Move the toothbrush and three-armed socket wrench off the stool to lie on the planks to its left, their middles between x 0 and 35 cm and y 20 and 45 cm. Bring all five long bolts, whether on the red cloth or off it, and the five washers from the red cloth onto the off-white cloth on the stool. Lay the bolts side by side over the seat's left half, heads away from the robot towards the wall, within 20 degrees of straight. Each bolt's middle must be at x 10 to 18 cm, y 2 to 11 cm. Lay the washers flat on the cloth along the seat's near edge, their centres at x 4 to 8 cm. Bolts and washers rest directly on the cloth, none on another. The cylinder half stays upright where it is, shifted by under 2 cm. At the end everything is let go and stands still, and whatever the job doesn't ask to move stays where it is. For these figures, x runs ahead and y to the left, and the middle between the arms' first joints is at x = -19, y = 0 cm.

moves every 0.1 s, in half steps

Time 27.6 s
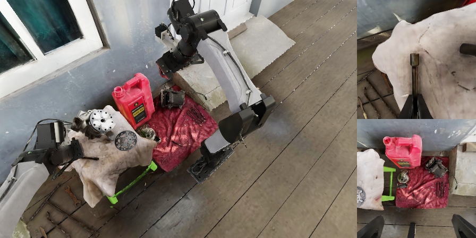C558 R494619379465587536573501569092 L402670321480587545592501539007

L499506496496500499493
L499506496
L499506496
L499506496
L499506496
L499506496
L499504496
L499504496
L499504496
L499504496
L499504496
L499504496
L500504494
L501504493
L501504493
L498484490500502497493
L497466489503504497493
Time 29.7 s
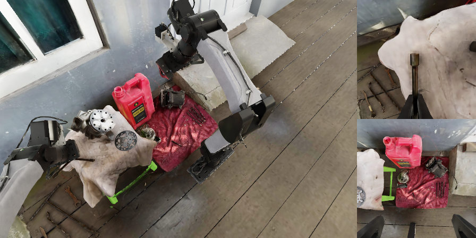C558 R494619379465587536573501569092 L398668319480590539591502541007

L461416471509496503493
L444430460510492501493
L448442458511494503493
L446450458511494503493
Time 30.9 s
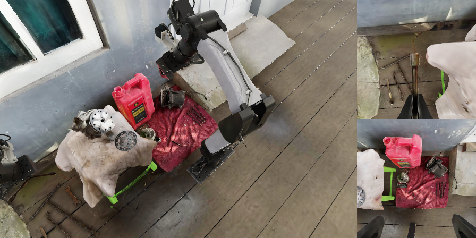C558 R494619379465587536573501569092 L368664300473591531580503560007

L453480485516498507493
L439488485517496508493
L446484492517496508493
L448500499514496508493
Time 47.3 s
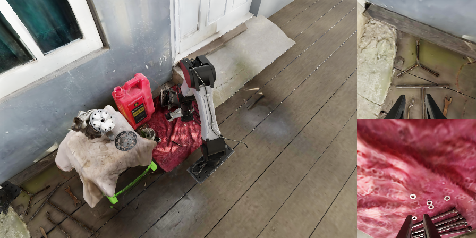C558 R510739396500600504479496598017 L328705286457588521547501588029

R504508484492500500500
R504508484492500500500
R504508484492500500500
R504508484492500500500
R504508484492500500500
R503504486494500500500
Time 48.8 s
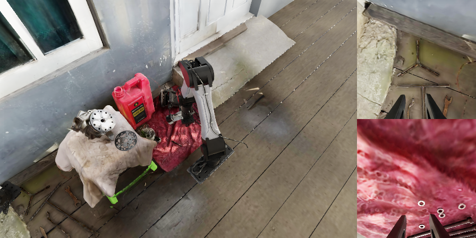C558 R511744393501600499479502598032 L328705286457588521547501588029

R485514504
R486514506
R487510507
R487506507
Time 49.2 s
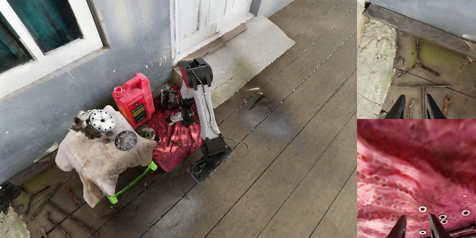C558 R511745393501600498479502598032 L328705286457588521547501588029

R487502507
R487500507
R489500506
R489500506
R489500506
R489500506
R489500506
R489500506
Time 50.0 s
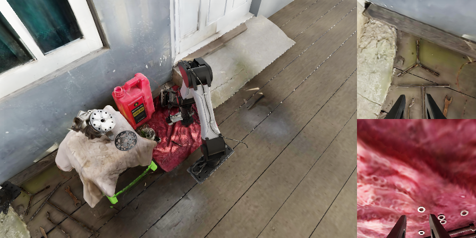C558 R510745393501600499479501598032 L328705286457588521547501588029

R490500504
R493500504
hold
hold
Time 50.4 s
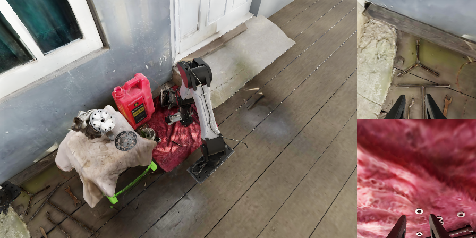C558 R509745394501600500478500598032 L328705286457588521547501588029

hold
R499506501
R499512501
R500518500
R500520497
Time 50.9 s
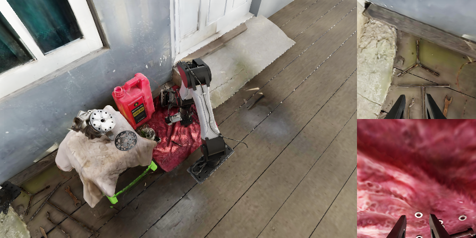C558 R509747394501600500479500598032 L328705286457588521547501588029

R499518499
R499512501
R500500500
hold
R500498500
R500496500
R501494499
R501492499
R501490499
R503490497
R501488496
R501486496
R501484496
R503482494
R503480494
R503480494
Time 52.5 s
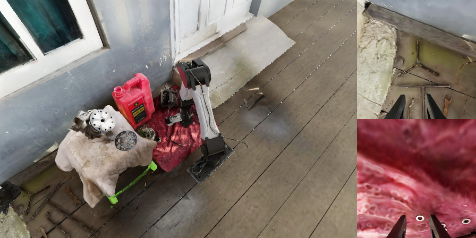C558 R509748394501600500479500598032 L328705286457588521547501588029

R503480494500500500475
R503482494500500500475
R503482494500500500489
R503482494
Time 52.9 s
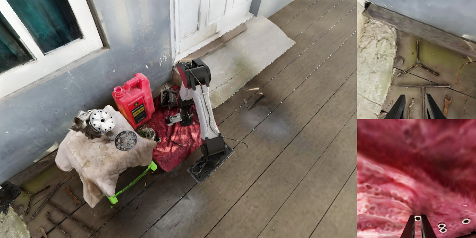C558 R509748394501600500479500598010 L328705286457588521547501588029

R503482494
R503482494
R501482499
R500488503
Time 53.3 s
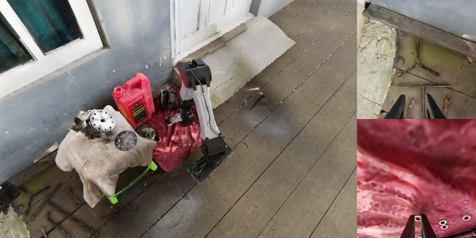C558 R509747393501600500479500598010 L328705286457588521547501588029

R501496501
R503506494
R500500500500500500500
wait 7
R503490491497500500500
R505478486496500499500
R505458483
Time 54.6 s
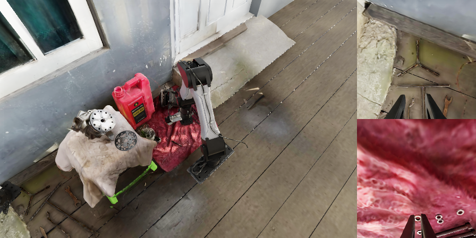C558 R509744394500600502479498598010 L328705286457588521547501588029

R505444486
R503440486496494499500
R501442484494488497500
R500430477493478496500
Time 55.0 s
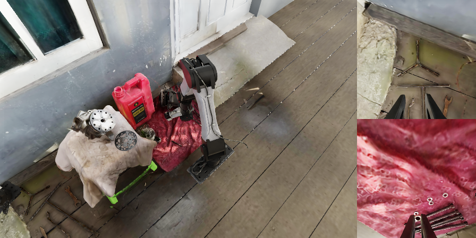C558 R509735395499600504479496598010 L328705286457588521547501588029

R497416472493468496500
R490398459493460496500
R485388449493454496500
R478392428489452495500
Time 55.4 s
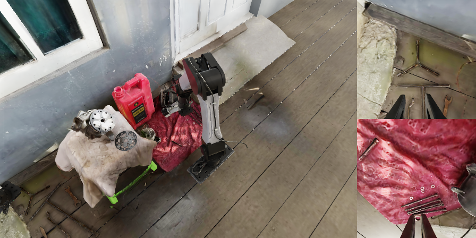C558 R505718394498600507465492593010 L328705286457588521547501588029

R475398414487454493500
R473406401483456492500
R474410397481458490500
R476410399483460489500
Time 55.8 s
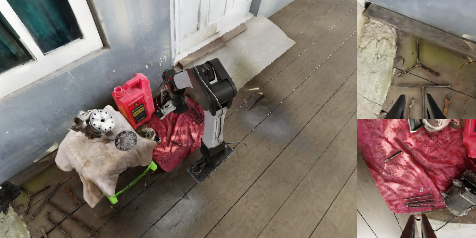C558 R498700384496600507445492583010 L328705286457588521547501588029

R475406403484462490500
R469400411489462492500
R466394420490464493500
R463398417491464492500
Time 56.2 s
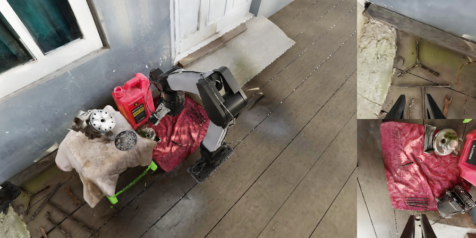C558 R490682369497600504427495569010 L328705286457588521547501588029

R463402411490466490500
R462412404490466490500
R460416403493470490500
R465432410493476490500
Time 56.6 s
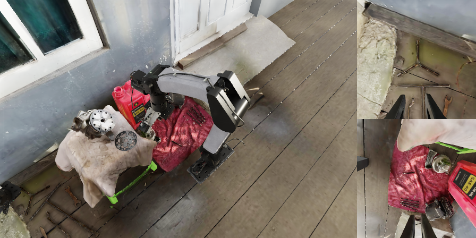C558 R480668355497600502414497551010 L328705286457588521547501588029

R466444420494482492500
R471454430494486492500
R466466431496488493500
R461476431497488492500
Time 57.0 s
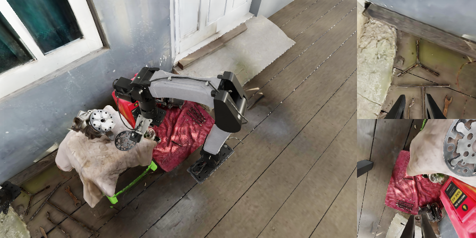C558 R473660342497600501408496539010 L328705286457588521547501588029

R458484431496488490500
R454494433497490489500
R451498433497490492500
R451500433498490493500
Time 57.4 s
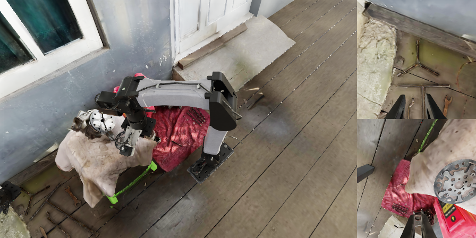C558 R466658330498600500405498530010 L328705286457588521547501588029

R447502434498490493500
R443502436500490494500
R441506437501490493500
R438510440501490493500
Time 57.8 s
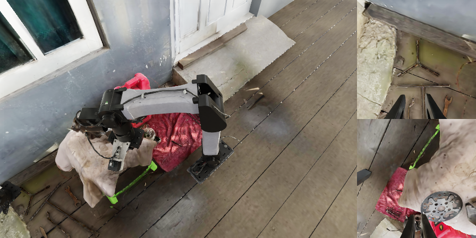C558 R457658319498600500402498521010 L328705286457588521547501588029

R434512444501490493500
R431514450501488493500
R426518459504488493500
R423520464506488491500
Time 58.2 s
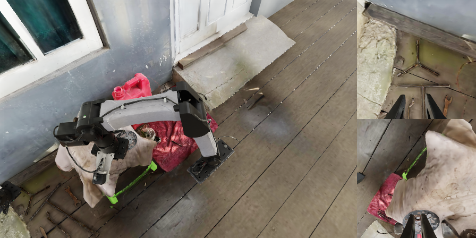C558 R445658310497600500401497514010 L328705286457588521547501588029

R426524473506488491500
R450524485506490491500
R463530495506492491500
R470532499504492490500
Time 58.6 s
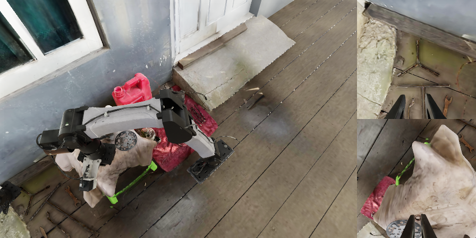C558 R436660306497600500401497512010 L328705286457588521547501588029

R465534499503492491500
R469538500503490491500
R476536502503490491500
R479530502503490491500
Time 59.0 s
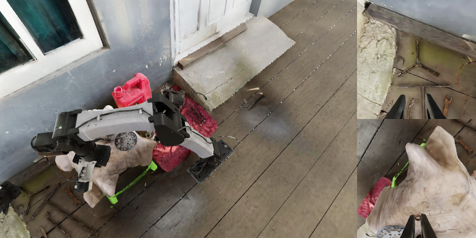C558 R432662306498600500401498510010 L328705286457588521547501588029

R477528500501492493500
R479530502501492493500
R482534502501492490500
R483532500501492490500
